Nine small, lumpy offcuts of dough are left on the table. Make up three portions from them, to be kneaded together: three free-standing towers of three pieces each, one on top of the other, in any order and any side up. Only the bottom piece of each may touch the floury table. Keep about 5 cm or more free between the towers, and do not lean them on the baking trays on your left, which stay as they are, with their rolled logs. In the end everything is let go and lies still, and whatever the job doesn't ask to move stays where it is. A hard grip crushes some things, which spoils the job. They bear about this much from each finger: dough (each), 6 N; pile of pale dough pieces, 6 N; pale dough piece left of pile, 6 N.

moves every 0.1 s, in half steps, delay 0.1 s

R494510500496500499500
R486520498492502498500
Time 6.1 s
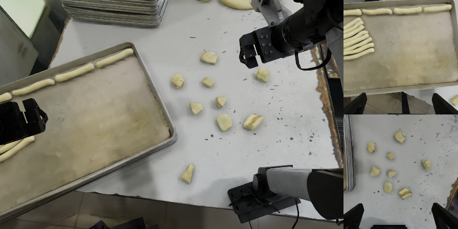C564 R546602339486589543595500531095 L416602298486589544595500530095

R468552497482504497500
R449580496473506494500
R436608499465510492500
R433618502463516492500
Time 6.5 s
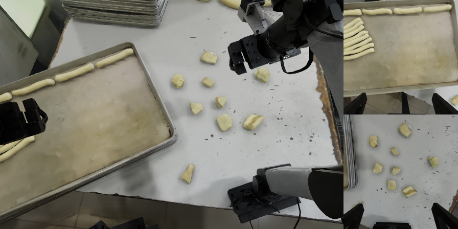C564 R538613337487594531594502533095 L416602298486589544595500530095

R433624502463520490500
R433624502463520490500
R433624502466520488475
R433626502466520488474
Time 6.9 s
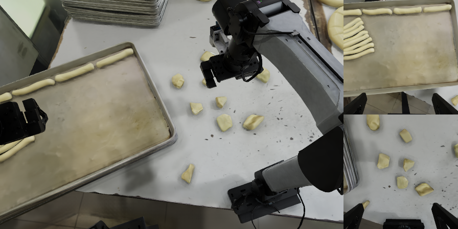C564 R526633338494599511596503528083 L416602298486589544595500530095

R437626501468518487486
R441626502470518487500
R452612501476514491500
R463598500481512495500
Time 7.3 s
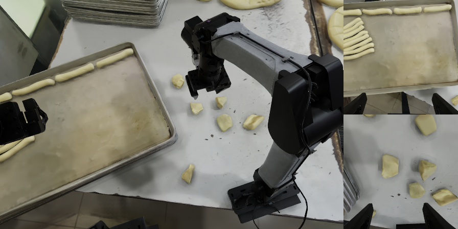C564 R516654339501600495597500522069 L416602298486589544595500530095

R476570497487510496500
R485550496490506497500
R492528492494504498500
R497516487494502498500
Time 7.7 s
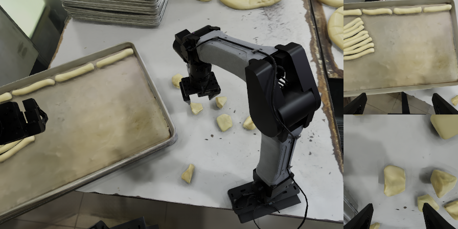C564 R513663341502600493598499519069 L416602298486589544595500530095

R500510484492502498500
R501508482492502498500
R501506482490502497500
R502506480490502497500
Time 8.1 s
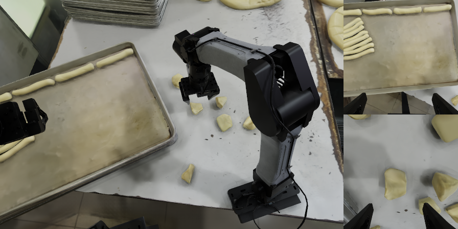C564 R513663342501600493598500519069 L416602298486589544595500530095

R503506482490500497500
R503506482492500498500
R504504487492500498500
R505502491
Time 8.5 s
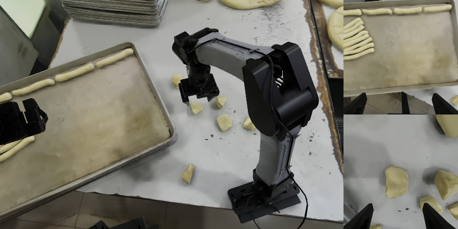C564 R513664340502600490598500518069 L416602298486589544595500530095

R503500497
hold
hold
R499498504
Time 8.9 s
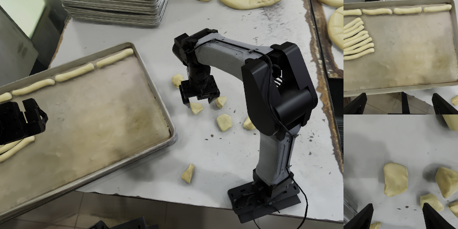C564 R513664339502599489598500518069 L416602298486589544595500530095

R499498504
R499498504
R499498504
R499498504
R499498504
R499498504
R499498504
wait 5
R497518503
R496534507
R492560514502498501500
R491578516
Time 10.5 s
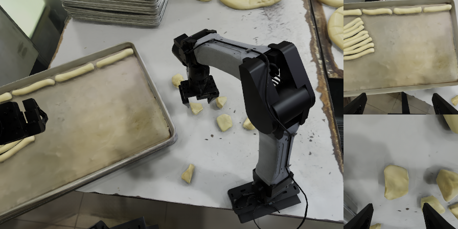C564 R513667340503599488598500518069 L416602298486589544595500530095

R493570510
R495552509
R496526507506498502487
R496514505504498501487
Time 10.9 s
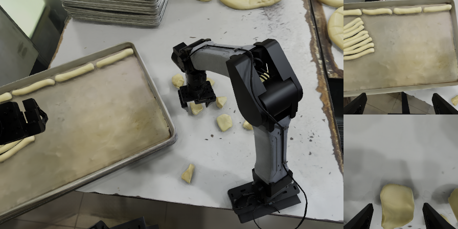C564 R512676342503599489598500518063 L416602298486589544595500530095

R500510500502498501493
R501510496
R503510497
R504508495
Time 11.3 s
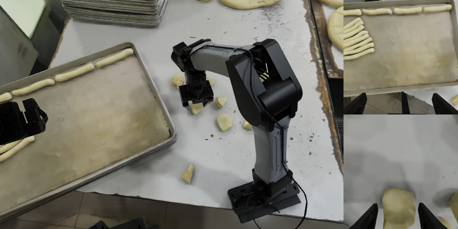C564 R511676342502599489598500518057 L416602298486589544595500530095

R504508495501498498491
R501504496500498500491
R500502500500498500495
R498500499
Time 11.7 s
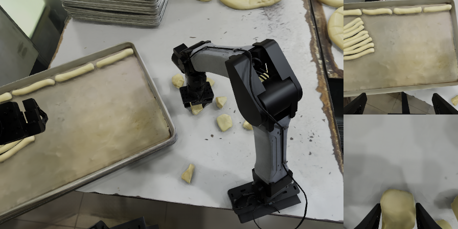C564 R512677342502599489598500519048 L416602298486589544595500530095

hold
hold
R501500498500500500490
R501500498500500500490
R501500498500500500495
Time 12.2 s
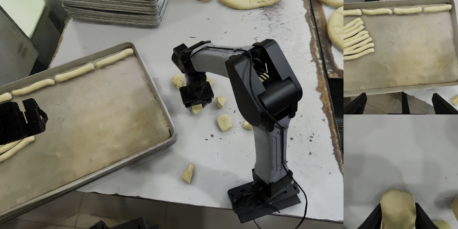C564 R512677342502599489598500519039 L416602298486589544595500530095

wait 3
R501484498
R500470500
R518446488504516495500
R536422477507532490500
R560408465516554486500
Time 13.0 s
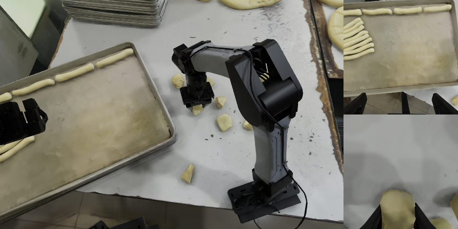C564 R513674340503599489599499516039 L416602298486589544595500530095

R583406455522572481500
R598420448525584478500
R601432452525590478500
R594446462524584480500
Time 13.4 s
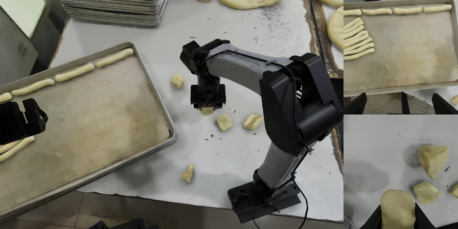C564 R524662331508600498598492483039 L416602298486589544595500530095

R583454469524578482500
R564464481521560485500
R549472487516546488500
R534478497513530491500
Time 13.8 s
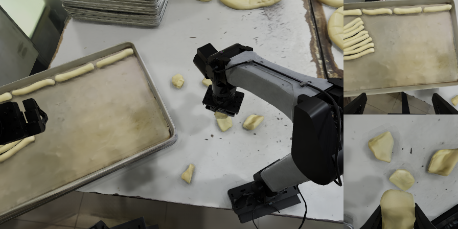C564 R532657326513599503588489454039 L416602298486589544595500530095

R525484501508520492500
R520486503508514494500
R518486503505510495500
R518486503505510495500
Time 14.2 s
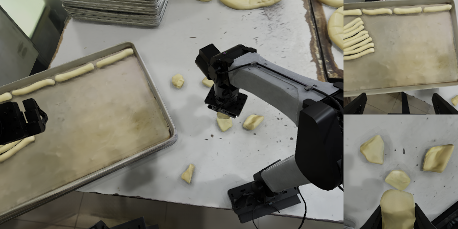C564 R533657326514599503586489450039 L416602298486589544595500530095

R518486503505508495500
R514486502505506495500
R510490503505504497500
R506494502
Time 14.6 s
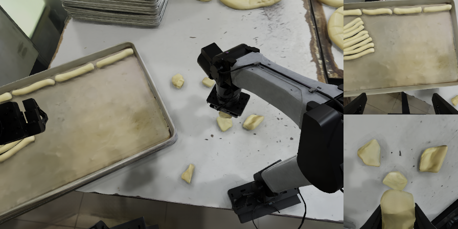C564 R535655326516599505584489447039 L416602298486589544595500530095

R501498502
hold
hold
hold
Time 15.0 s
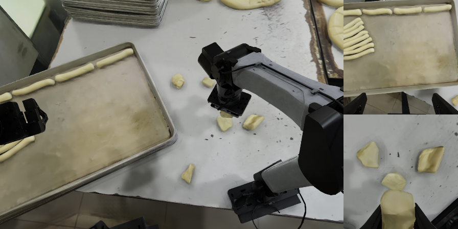C564 R536655326517598505583489446039 L416602298486589544595500530095

R503516503
R507532504
R515560506
R517578513500498500500
R512570518
R504556522
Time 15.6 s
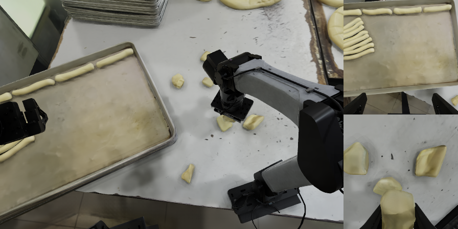C564 R540664325518598503582486444039 L416602298486589544595500530095

R497534520503494503500
R495522517503494503500
R497518512502494501500
R498516506
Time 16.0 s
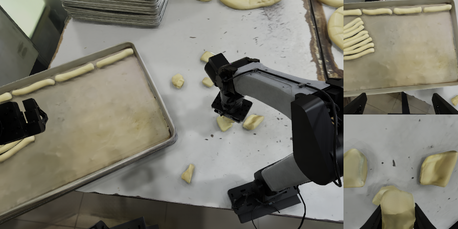C564 R540667328517598506582489444039 L416602298486589544595500530095

R499516502498494499500
R499514502496494499500
R500514500496494499500
R500512500
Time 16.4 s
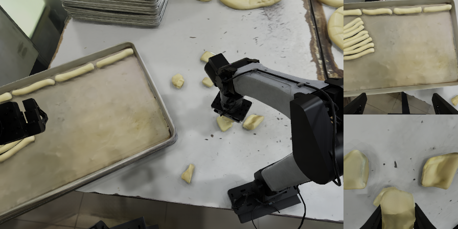C564 R540668328517598505583488445039 L416602298486589544595500530095

R500506500498498499530
R500502500500500500530
R498502499500500500516
hold
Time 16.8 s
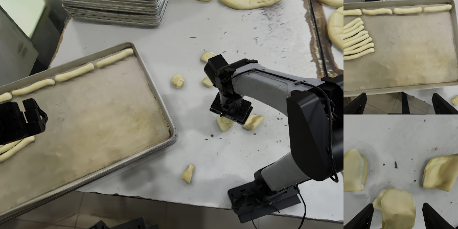C564 R540669328517598505583488446069 L416602298486589544595500530095

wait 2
R498484499
R498468501
R473452472501498502500
R446438447503496505500
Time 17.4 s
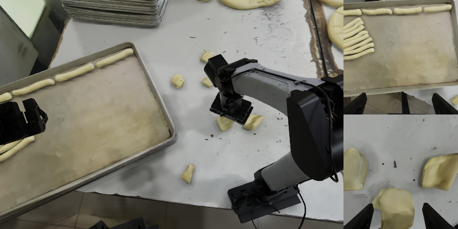C564 R539667327518598504583487446069 L416602298486589544595500530095

R418438408506494508500
R404444384506496510500
R402460367501502511490
R408474356497506510490
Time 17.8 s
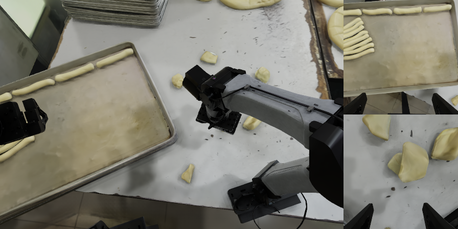C564 R522659313512598512590494458064 L416602298486589544595500530095

R412488355497510510495
R413492359499512510500
R425506381499516510500
R435518405500518508500
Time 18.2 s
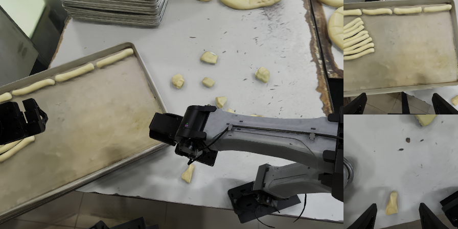C564 R508659290509599514594497465059 L416602298486589544595500530095

R457526446498520508500
R468526472499518510500
R480514488497514510500
R492508492496510505500
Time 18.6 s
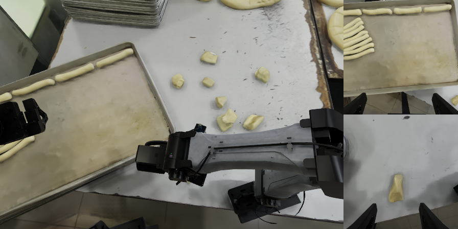C564 R503663284507599514591499460059 L416602298486589544595500530095

R496502493497506503500
R498500493497506503500
R500500492496504501500
R500500492496504501500
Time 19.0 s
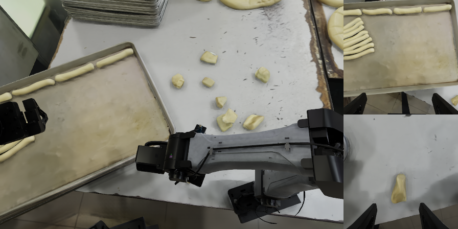C564 R502664284506599514591500458059 L416602298486589544595500530095

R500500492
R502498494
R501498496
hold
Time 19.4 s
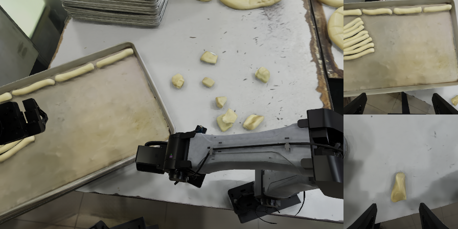C564 R502664284506599512590500457059 L416602298486589544595500530095

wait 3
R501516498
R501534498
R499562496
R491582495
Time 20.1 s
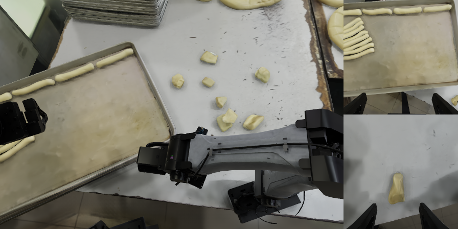C564 R504667283508599512590498457059 L416602298486589544595500530095

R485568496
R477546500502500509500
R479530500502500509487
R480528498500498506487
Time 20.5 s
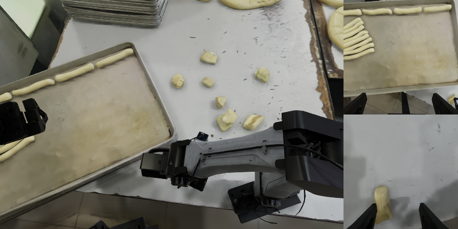C564 R504673283509599513590498456053 L416602298486589544595500530095

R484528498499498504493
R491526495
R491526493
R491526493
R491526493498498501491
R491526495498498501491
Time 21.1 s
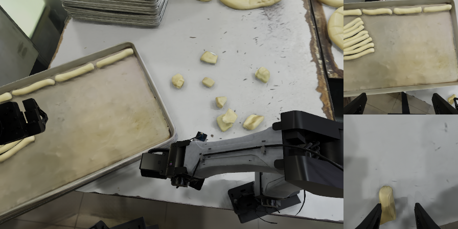C564 R503674283507599514590500456042 L416602298486589544595500530095

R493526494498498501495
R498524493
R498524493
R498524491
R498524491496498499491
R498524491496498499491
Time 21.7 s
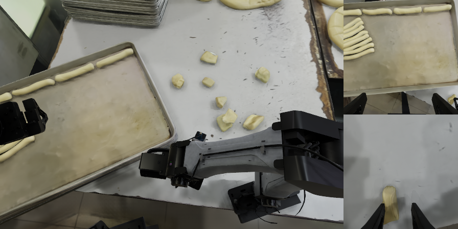C564 R502674284505599515590502456034 L416602298486589544595500530095

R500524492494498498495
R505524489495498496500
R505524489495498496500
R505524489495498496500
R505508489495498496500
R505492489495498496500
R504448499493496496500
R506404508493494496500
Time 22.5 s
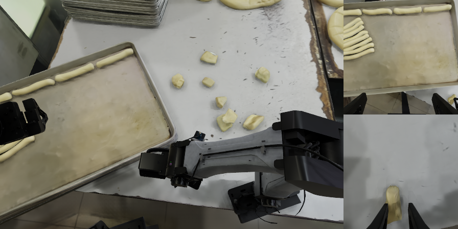C564 R501673284505599514590501456029 L416602298486589544595500530095

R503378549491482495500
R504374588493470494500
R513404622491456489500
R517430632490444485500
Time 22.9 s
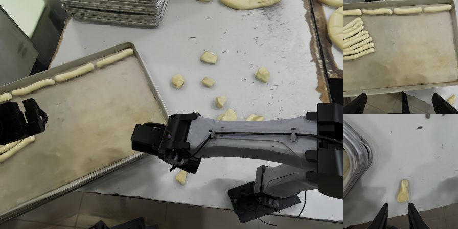C564 R499653296502599512592503460029 L416602298486589544595500530095

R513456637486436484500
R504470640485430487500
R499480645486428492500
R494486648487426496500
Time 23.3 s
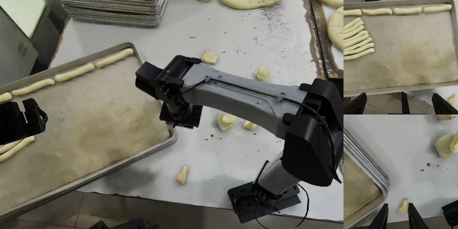C564 R500647321506600507598496481029 L416602298486589544595500530095

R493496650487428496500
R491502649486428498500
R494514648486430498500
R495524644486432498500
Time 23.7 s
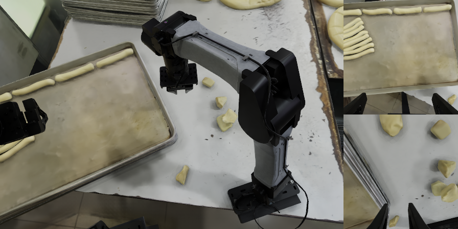C564 R498647348505600503599495510029 L416602298486589544595500530095

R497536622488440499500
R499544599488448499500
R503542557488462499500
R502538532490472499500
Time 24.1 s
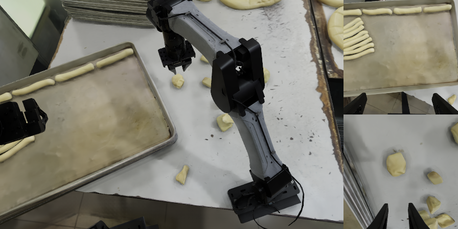C564 R498653368505600501595494532029 L416602298486589544595500530095

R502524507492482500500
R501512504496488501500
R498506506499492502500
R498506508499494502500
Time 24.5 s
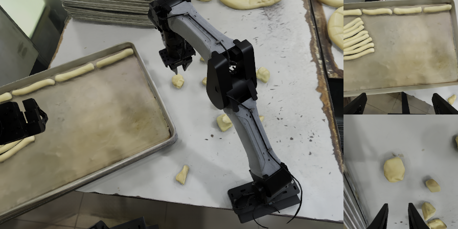C564 R498656367507600498593494537029 L416602298486589544595500530095

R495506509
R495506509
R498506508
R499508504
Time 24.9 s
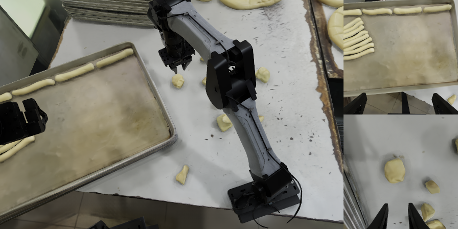C564 R498656368506600498592495539029 L416602298486589544595500530095

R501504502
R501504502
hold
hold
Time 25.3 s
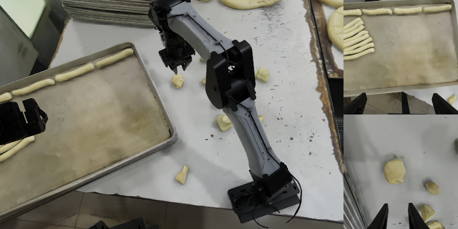C564 R498656368506600498592495540029 L416602298486589544595500530095

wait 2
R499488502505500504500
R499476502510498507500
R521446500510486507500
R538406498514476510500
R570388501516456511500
